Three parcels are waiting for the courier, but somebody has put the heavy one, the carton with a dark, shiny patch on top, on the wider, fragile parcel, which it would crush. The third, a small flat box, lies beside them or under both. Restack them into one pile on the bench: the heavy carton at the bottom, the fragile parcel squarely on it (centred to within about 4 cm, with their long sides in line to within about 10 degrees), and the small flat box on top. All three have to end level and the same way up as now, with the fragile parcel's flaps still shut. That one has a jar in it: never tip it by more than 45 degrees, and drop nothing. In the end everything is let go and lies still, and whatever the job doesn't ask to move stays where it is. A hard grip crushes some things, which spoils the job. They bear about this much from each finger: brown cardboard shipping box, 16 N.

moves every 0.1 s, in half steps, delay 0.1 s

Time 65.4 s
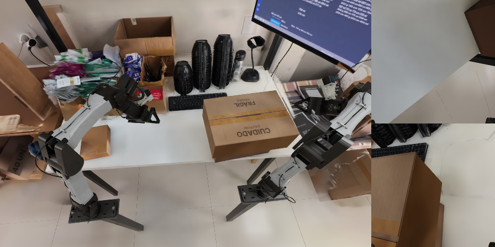C557 R612658376453565560588538528092 L456679368548587509582458462092

L416528504507520512500
L437520509508516508500
L438520505509518511500
L430524502509518513500
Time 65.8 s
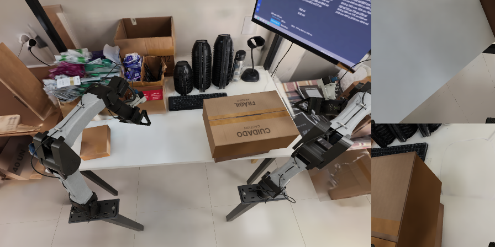C557 R612658376453565560588538528092 L446682368545589507581462455092

L410530503507518514500
L432522506507516512500
L432524504507518512500
L426526500507520512500
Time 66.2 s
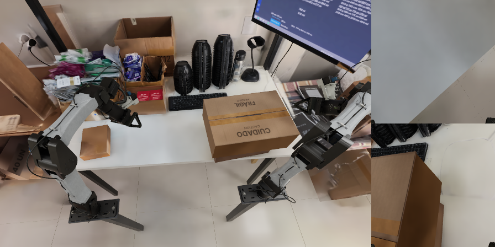C557 R613658376453565560588538528092 L434685368541591507579468448092

L408530499507520514500
L432522500505516512500
L434520498505518512500
L426522496505518512500
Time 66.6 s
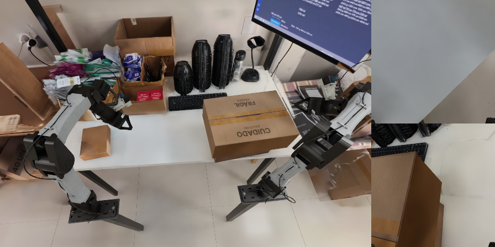C557 R613658376453565560588538528092 L423688368537593506577473443092

L408528497505518514500
L430522498505516512500
L432522494505518512500
L426522492505520512500
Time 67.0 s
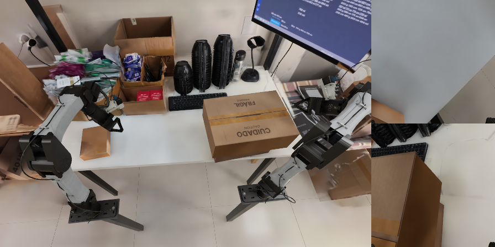C557 R613658376453565560588538528092 L412691368533594506575478438092

L408526491503520514500
L430520492503516512500
L432522492501520512500
L426526490501520512500
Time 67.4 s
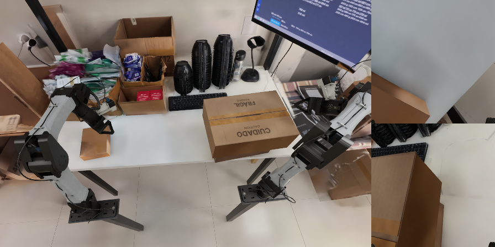C557 R613658376453565560588538528092 L401693368528596507572484432092

L408528489501520514500
L430526490499518512500
L431528488499520512500
L427534488497520512500
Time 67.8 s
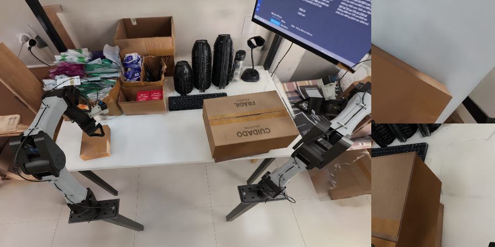C557 R613658376453565560588538528092 L390694366524597508568490427092

L409540485497520512500
L430534490495518510500
L432540492495520510500
L426546492495522510500
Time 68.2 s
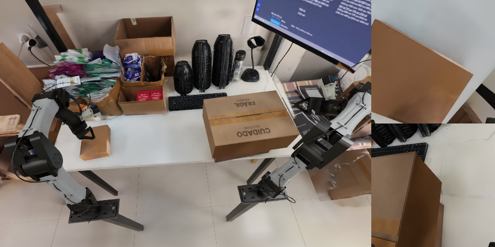C557 R613658376453565560588538528092 L379696365519598509564494424092

L414552491493522510500
L431548488492518508500
L442548491492520508500
L450544493494518506500
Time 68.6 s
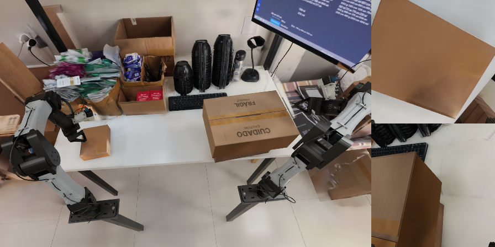C557 R613658376453565560588538528092 L368699364515598510558499418092

L452546491492516506500
L456546490490514503500
L464542492490512501500
L468540492492510502500
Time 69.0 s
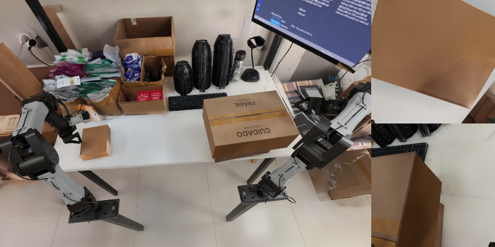C557 R613658376453565560588538528092 L362701363512599509553501415092

L470538494492508502500
L472538493492508502500
L474538493490506499500
L474540493490506499500
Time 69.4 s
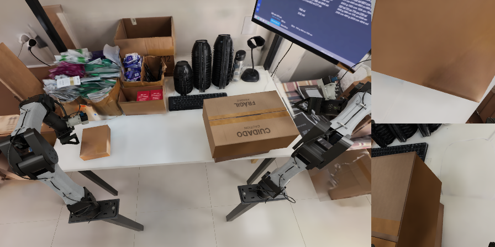C557 R613658376453565560588538528092 L359702363511599510550503414092

L478538493490504499500
L484532495490504499500
L488530493490502497500
L490530493490502497500
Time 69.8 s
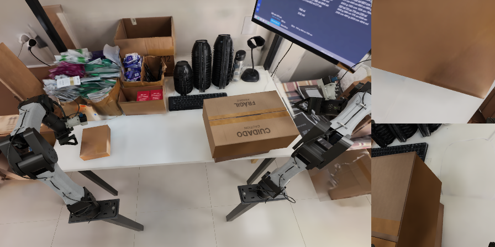C557 R613658376453565560588538528092 L358703363510599509549503413092

L490530495490502497500
L490530495490500497500
L490524495492500498500
L494512498
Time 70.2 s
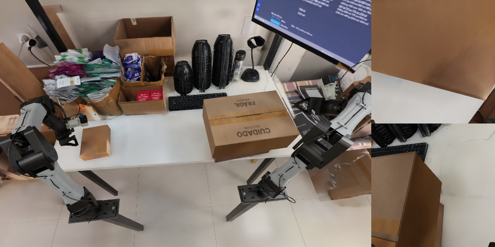C557 R613658376453565560588538528092 L357707362511599506549499413092

L496502500
hold
hold
L476520499502508506500
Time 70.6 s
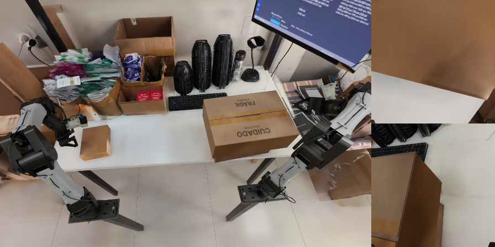C557 R613658376453565560588538528092 L356707362512599505548499412092

L454538496501516510500
L439554487499522512500
L457546480496518508500
L489554489496520506500
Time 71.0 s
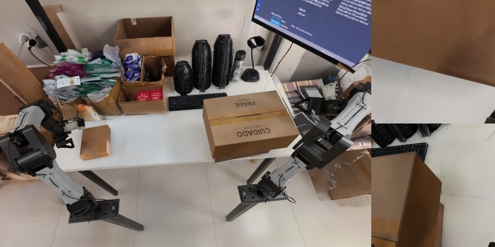C557 R613658376453565560588538528092 L348713362506600507542503410092

L514564503498524506500
L530582506496526506500
L530560502494520502500
L544532500494520500500
